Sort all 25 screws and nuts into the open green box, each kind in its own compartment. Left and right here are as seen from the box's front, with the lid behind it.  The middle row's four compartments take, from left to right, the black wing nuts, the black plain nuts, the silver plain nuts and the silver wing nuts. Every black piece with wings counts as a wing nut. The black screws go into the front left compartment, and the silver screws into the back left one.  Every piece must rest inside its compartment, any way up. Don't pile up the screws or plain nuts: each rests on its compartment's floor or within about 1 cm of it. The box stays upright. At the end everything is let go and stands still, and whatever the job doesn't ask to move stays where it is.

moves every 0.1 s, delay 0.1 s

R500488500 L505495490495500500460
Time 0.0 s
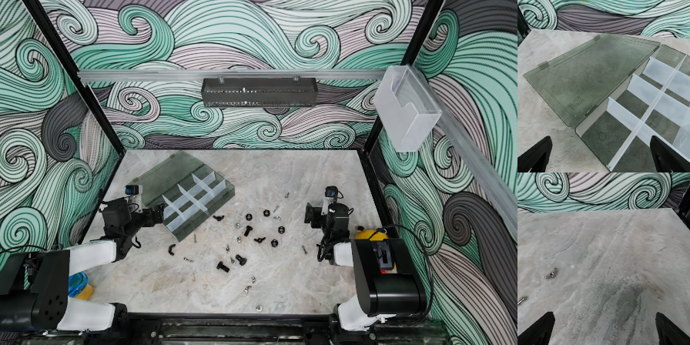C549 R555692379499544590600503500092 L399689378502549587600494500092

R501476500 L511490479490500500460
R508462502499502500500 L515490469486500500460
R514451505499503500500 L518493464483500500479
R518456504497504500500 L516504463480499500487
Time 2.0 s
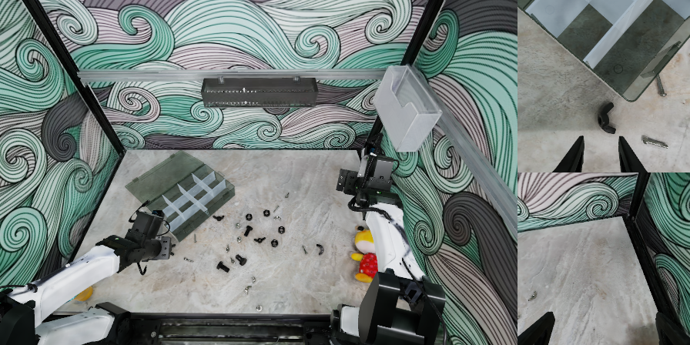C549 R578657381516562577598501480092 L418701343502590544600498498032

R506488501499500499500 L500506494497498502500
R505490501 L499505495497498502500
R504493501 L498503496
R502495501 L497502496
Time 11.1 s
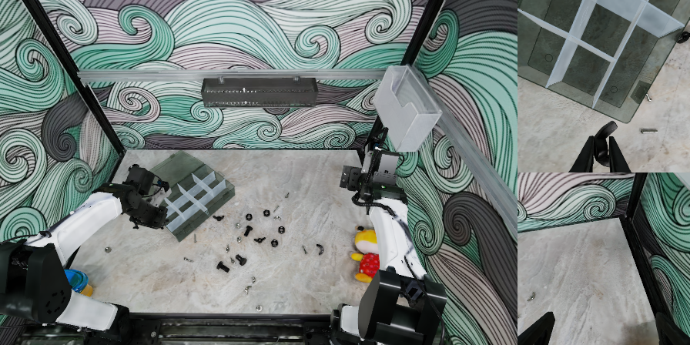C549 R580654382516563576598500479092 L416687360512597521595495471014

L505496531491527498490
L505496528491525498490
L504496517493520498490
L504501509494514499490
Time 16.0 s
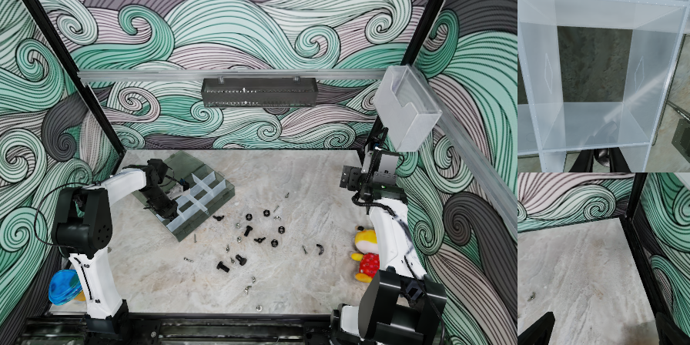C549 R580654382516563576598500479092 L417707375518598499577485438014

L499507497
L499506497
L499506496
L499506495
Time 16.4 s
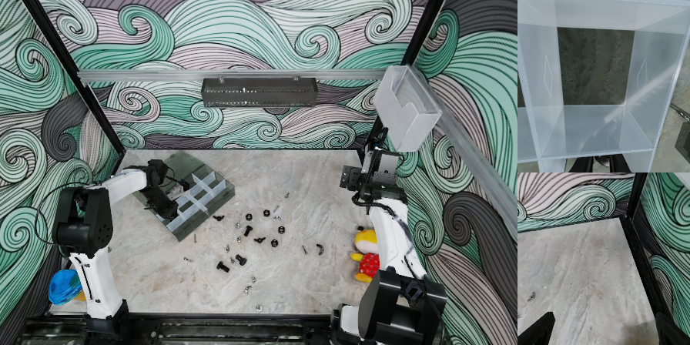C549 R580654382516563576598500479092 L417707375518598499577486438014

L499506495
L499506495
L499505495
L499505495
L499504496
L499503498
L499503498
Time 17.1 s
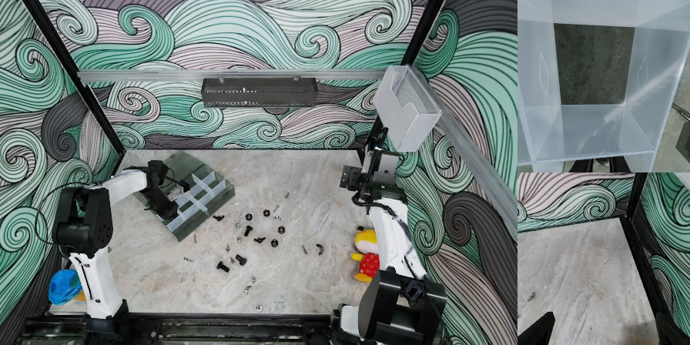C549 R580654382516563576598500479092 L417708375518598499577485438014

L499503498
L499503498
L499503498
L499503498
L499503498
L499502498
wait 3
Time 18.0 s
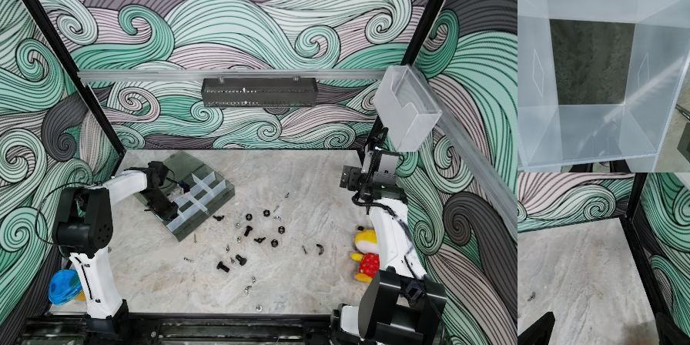C549 R580654382516563576598500479092 L417708374518598498577485438014

L500500500500499500514
L500500500500499500508
L500500500500499500506
hold
hold
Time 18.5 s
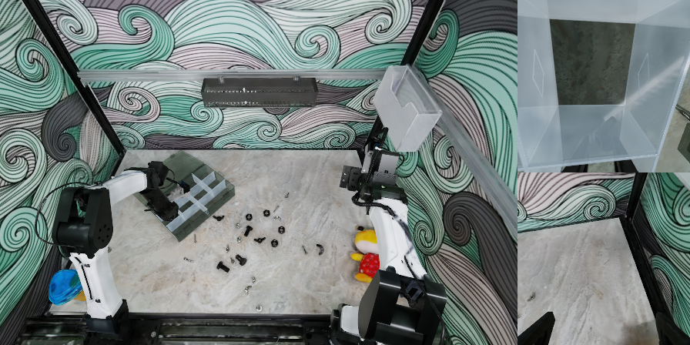C549 R580654382516563576598500479092 L417708374518598498577485438022

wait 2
L500487500
L500474500
L500452501
L500431503
L516428498505498500500
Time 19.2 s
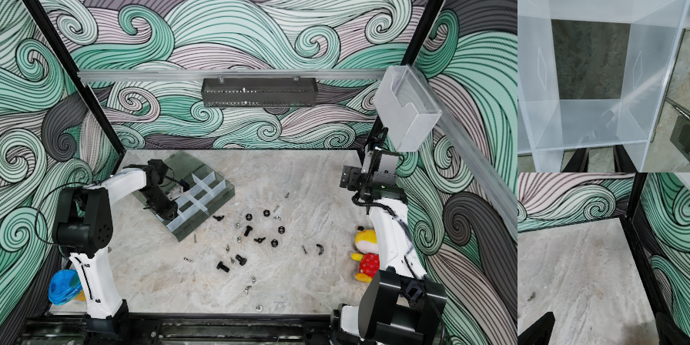C549 R580654382516563576598500479092 L417704374517598497577484438022

L532434488506497500500
L543457480504496500506
L549476481504496500506
L545489484504494500500
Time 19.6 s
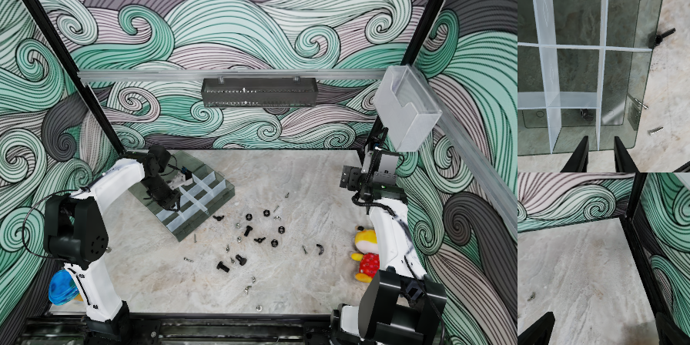C549 R580654382516563576598500479092 L426688373518598503578487438025

L528493490504494501500
L528492495507493501500
L532491498509493501500
L539492496510493501500
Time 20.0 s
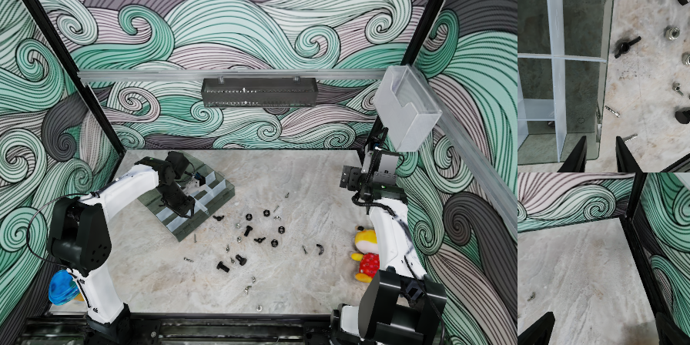C549 R580654382516563576598500479092 L438689367517598502580487441027

L532491498510495500500
L531491500510494500500
L532491500511493500500
L538492499511492499500
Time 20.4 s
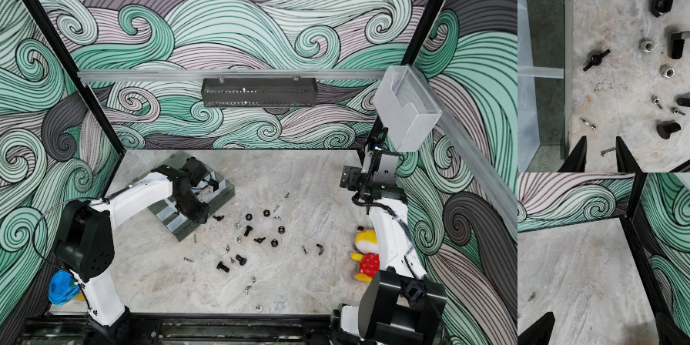C549 R580654382516563576598500479092 L449691364516598506581490442027

L532492499510494499500
L532492499510494499500
L534493501510493499500
L539496499510492500500
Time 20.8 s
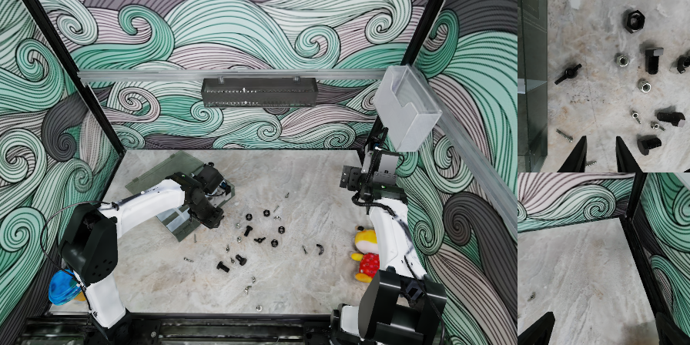C549 R580654382516563576598500479092 L460692360517598511583492444027

L533497499509494500500
L534500501509494500500
L535500504509493500500
L539500504510492500500
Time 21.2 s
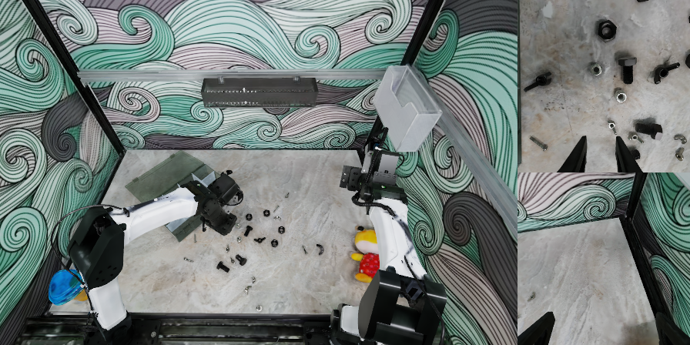C549 R580654382516563576598500479092 L471694356515598516585496447027

L536497505510494499500
L528500509509495498500
L518504514508495498500
L514507517507495499500
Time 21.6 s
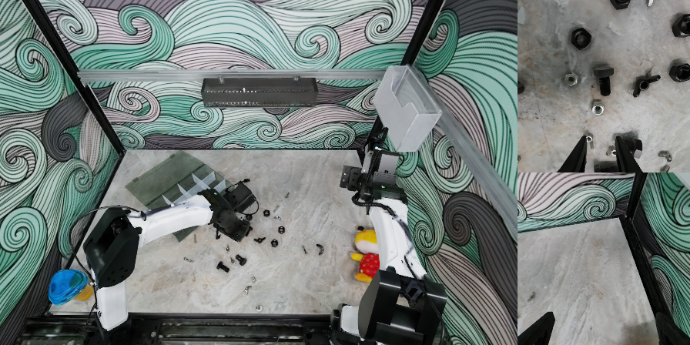C549 R580654382516563576598500479092 L480697354514597520586498449027

L513507516507496499500
L512504515507497499500
L512500515507498498500
L511498513507498498500
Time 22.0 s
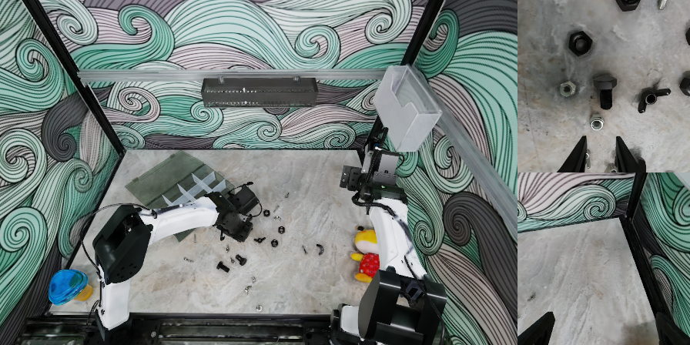C549 R580654382516563576598500479092 L481702356513597521588499452027

L511499512506499498500
L511500511506499499500
L511501510506499499500
L510499509505499499500
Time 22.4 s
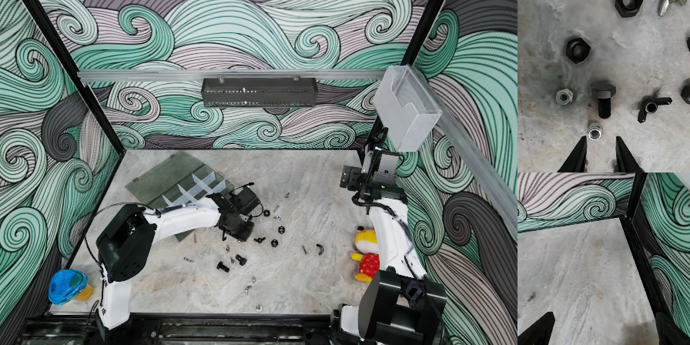C549 R580654382516563576598500479092 L482704357514597522588498452027

L509495509505499499500
L508493508505499499500
L508492508505500499500
L508492508505500499500
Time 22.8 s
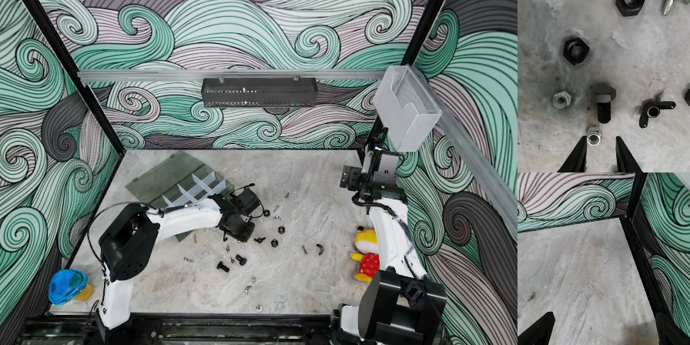C549 R580654382516563576598500479092 L483705357513597522588498452027

L508492508505500499500
L508492508505500499500
L508492508506500499500
L508492508506500499500
L507493507505500499500
L506494506504500500500
L505494506504499500500
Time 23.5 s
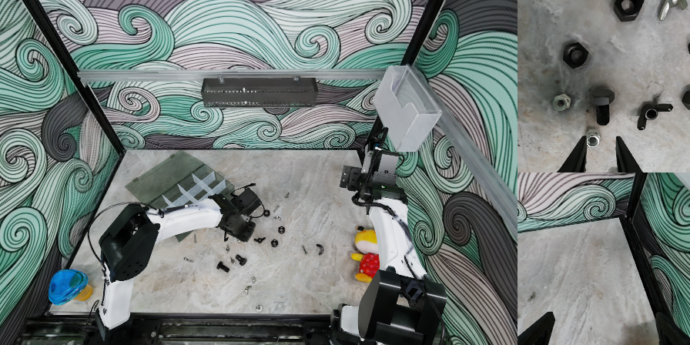C549 R580654382516563576598500479092 L483705358514596523588499452027

L505494505504499500500
L504495504503500500500
L504495504
L504495504
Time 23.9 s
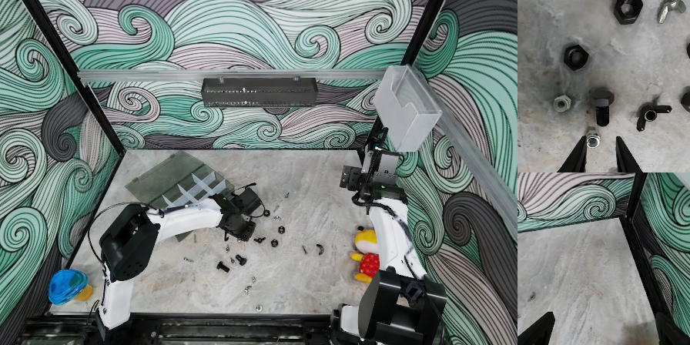C549 R580654382516563576598500479092 L484704358514596524588499453027

L504495504503500500500
L504495504503500500500
L504495504
L504495504
L504495504
L503496504
L502497503
L501499502
hold
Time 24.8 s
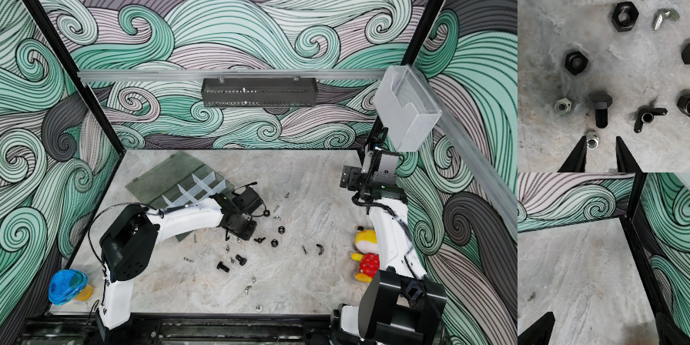C549 R580654382516563576598500479092 L485703359514596526588500452027

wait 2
L501507502
L502512504
L502516505
L502515505
L501512505
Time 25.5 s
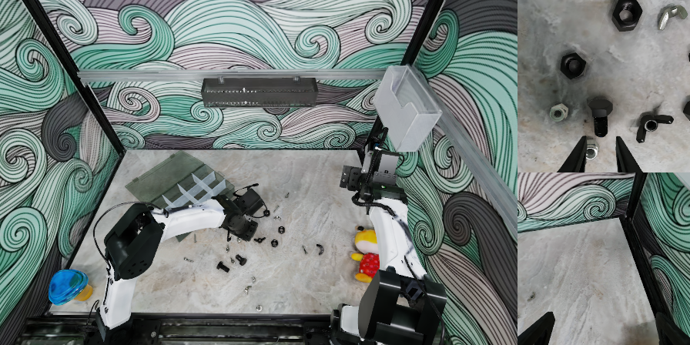C549 R580654382516563576598500479092 L485707360513596526588501452027

L501510505
L500510505
L499511505
L498511505
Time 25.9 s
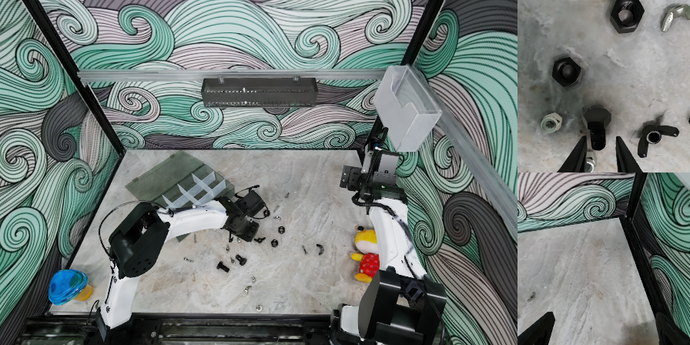C549 R580654382516563576598500479092 L486710361514596526588500452027

L498508503
L498505502
L497503501
L496503501
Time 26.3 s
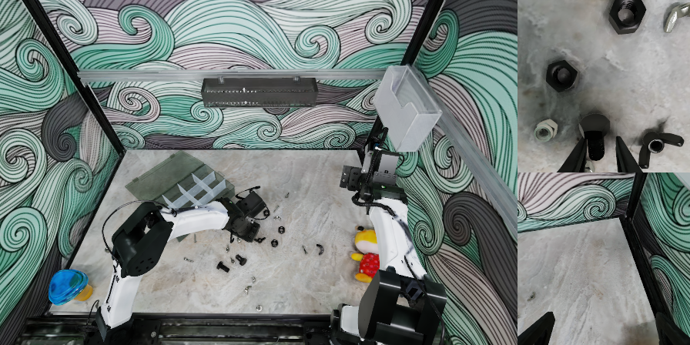C549 R580654382516563576598500479092 L487711361514595526588500452027

L496504501
L496504501
L496504501
L496504501
L496504500
L496503500
L496503500
L496503499
L496503499
L496503499
L496503500
L496503499
L496503499
L496503499
L496503499
L496503499
L496503499
L497502500
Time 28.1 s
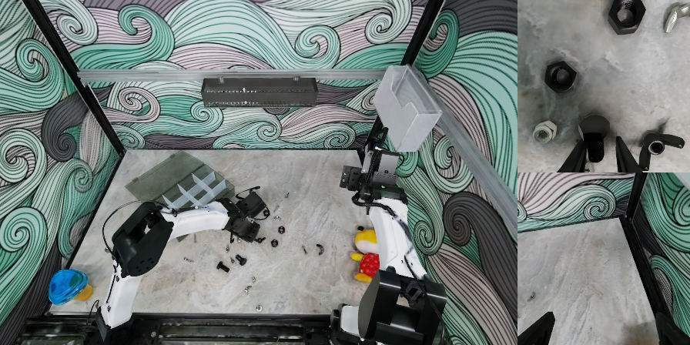C549 R580654382516563576598500479092 L487712361514595526588500452027

L498501500
hold
hold
L499500501500500500474
L499500501500500500474
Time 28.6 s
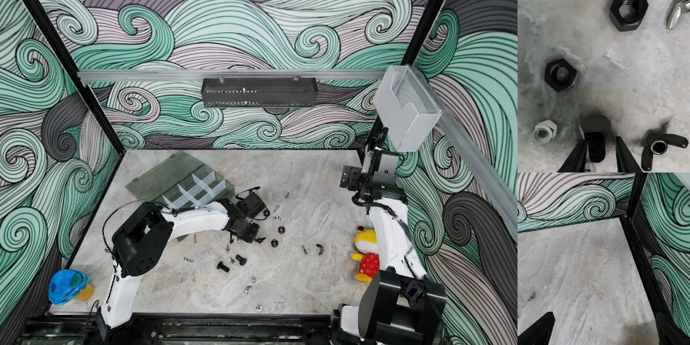C549 R580654382516563576598500479092 L487712361514595526588500452021

L499500500500500500487
L499500500500499500487
L499500500500499500487
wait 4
L499487500
L499473500
L485456504497501501490
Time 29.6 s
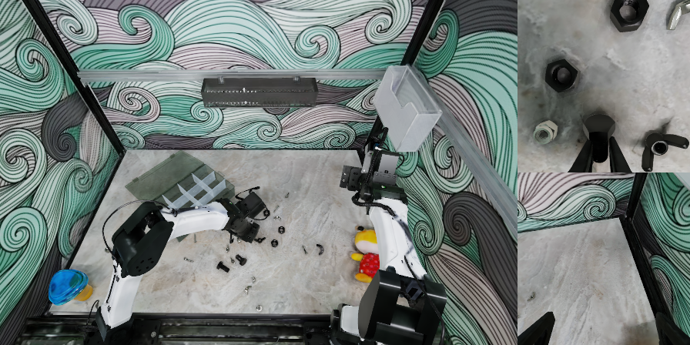C549 R580654382516563576598500479092 L486712361514596526588501452015

L472439510496503501490
L457430517494505501490
L448429518493507502490
L450444511491509503490
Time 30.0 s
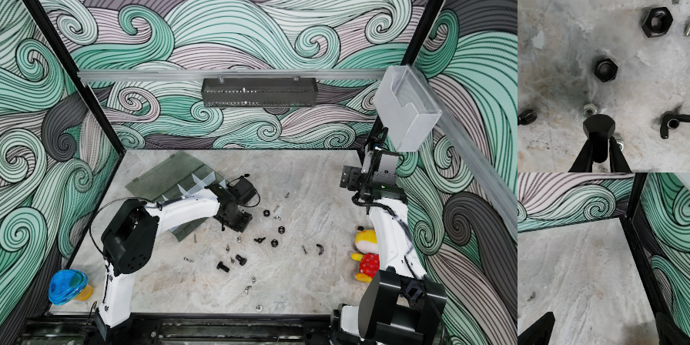C549 R580654382516563576598500479092 L477700366510597522588502453015

L454461503490510504490
L459472497489511504490
L472476495491510502490
L474480498493510501490
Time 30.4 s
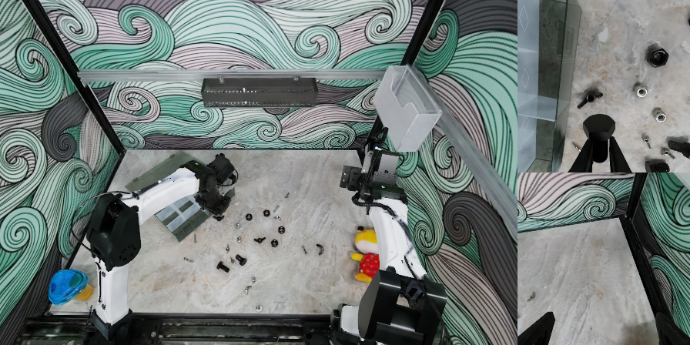C549 R580654382516563576598500479092 L459690372504599513586503448015

L470485502493509501490
L466490504492509502490
L471491505493507501490
L479498503494507501490
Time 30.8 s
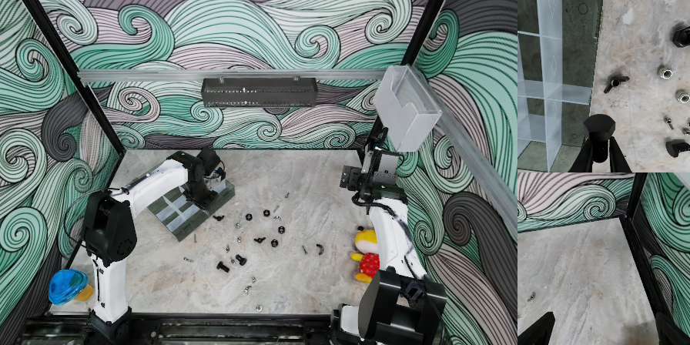C549 R580654382516563576598500479092 L447688376502600508583503445015

L485504499494507500490
L488506498494506500490
L491506499495506500490
L492505498495504500490
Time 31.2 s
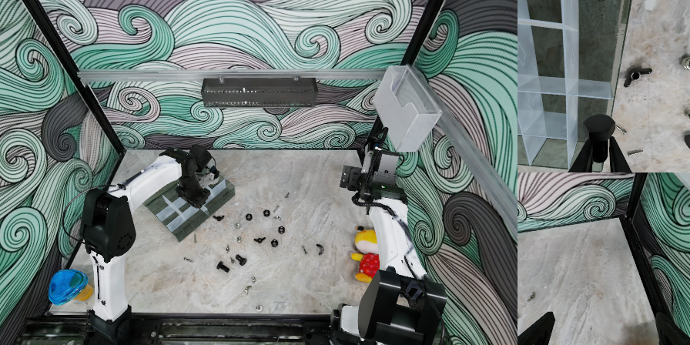C549 R580654382516563576598500479092 L443690377500600505581503441015

L493504498495504499490
L495503498496503499490
L495502498496503499490
L496502499497503499490
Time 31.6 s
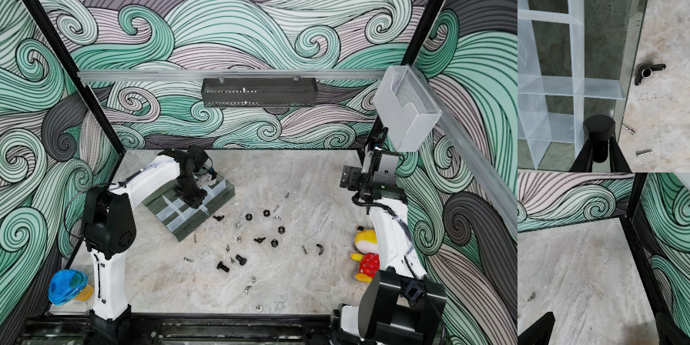C549 R580654382516563576598500479092 L440692378499600503580502439015

L496502498497502499490
L498501498497502499490
L500500497497502499490
L502500496497502499490
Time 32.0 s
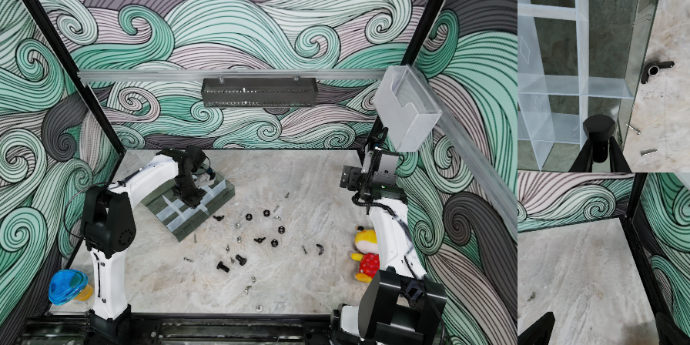C549 R580654382516563576598500479092 L438693379499600502579502439015

L502499496497501499490
L502498496
L503498497
L503498497
L503497497
L503497497
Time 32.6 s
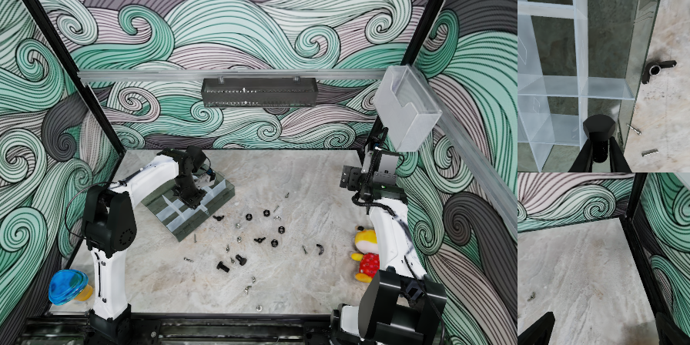C549 R580654382516563576598500479092 L438693378499600501579502438015

L503496497
L503496497
L503496497
L503496497
L503496497
L503497498
L503497499
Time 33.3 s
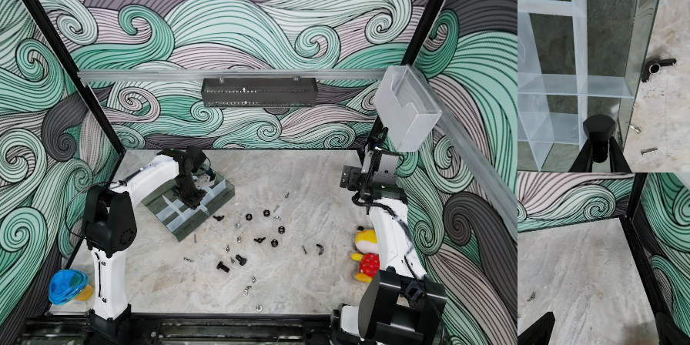C549 R580654382516563576598500479092 L438693378498600500579501438015

L502498499
L502499499
L502499499
L502499500
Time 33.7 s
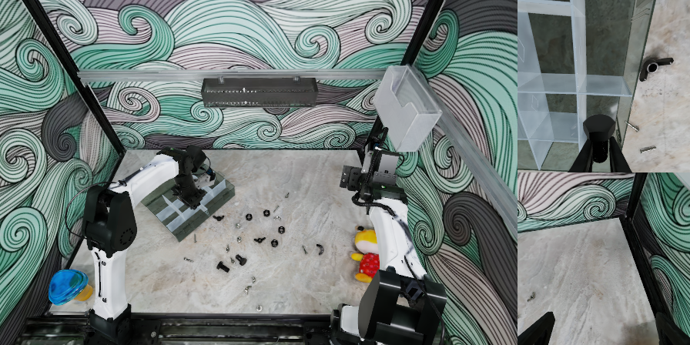C549 R580654382516563576598500479092 L438693378499600500579501438015

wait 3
L501509500
L501517500
L500523500
L499525499
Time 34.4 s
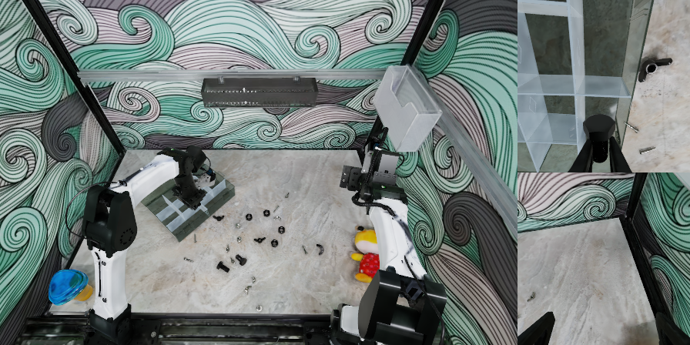C549 R580654382516563576598500479092 L438694378499600499578500438015

L500522500
L500518501
L500515501
L499515501
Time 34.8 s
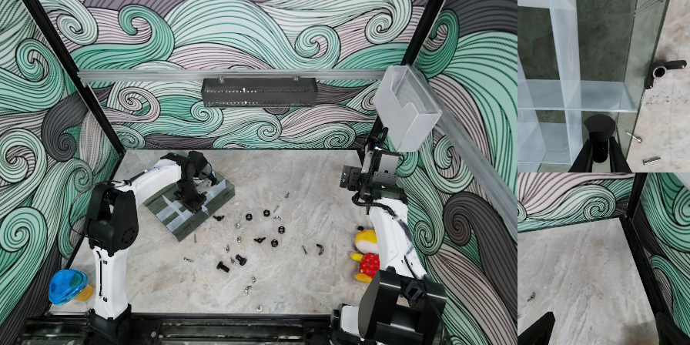C549 R580654382516563576598500479092 L438699377499600498578500438015

L499515500
L499515500
L498513499
L498510499
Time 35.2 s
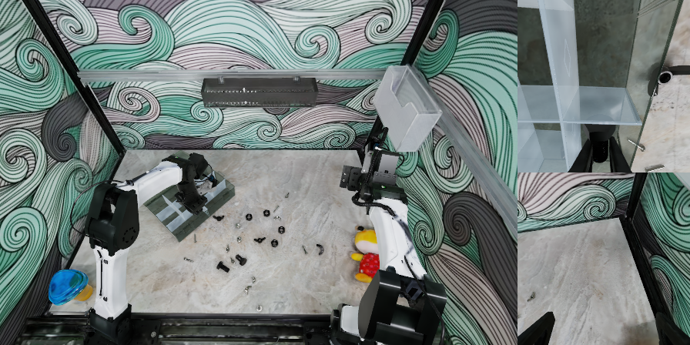C549 R580654382516563576598500479092 L438702378499600499578500438015

L498507498
L498506498
L498506498
L498506498
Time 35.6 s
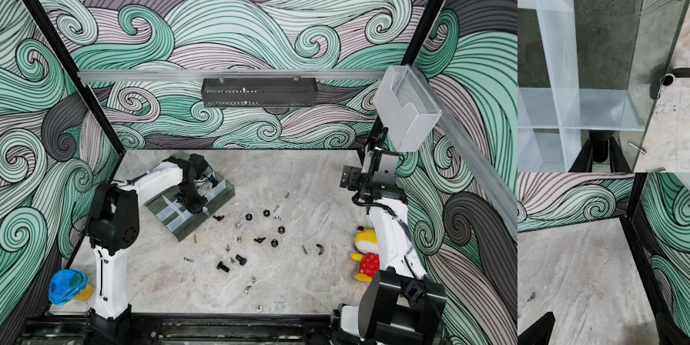C549 R580654382516563576598500479092 L438703378500600499578500438015

L498506498
L498506498
L498506498
L498505498
L498504498
L498504498
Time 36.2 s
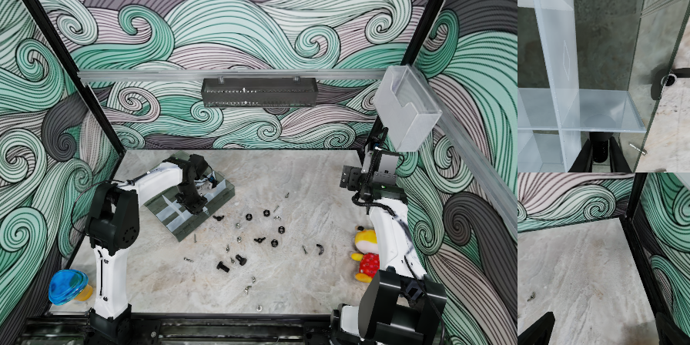C549 R580654382516563576598500479092 L438704378500600499578500438015

L499503498
L499502499
L499502499
L499502498
L499502498
L499502498
hold
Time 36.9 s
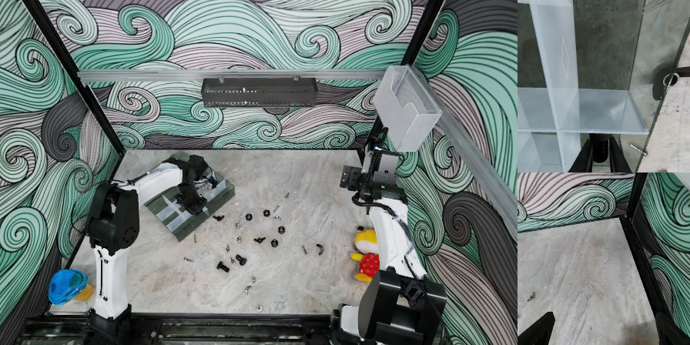C549 R580654382516563576598500479092 L438704377499600499578500438015

hold
L500501499500500500514
L500501499500500500508
L500501499500500500506
hold
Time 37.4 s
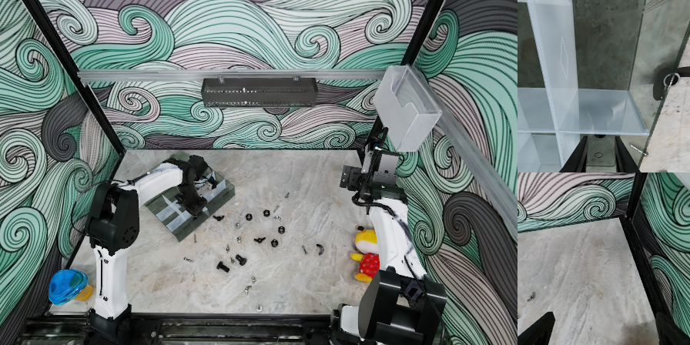C549 R580654382516563576598500479092 L438704377499600499578500438024

hold
hold
hold
L500488499
L500475500
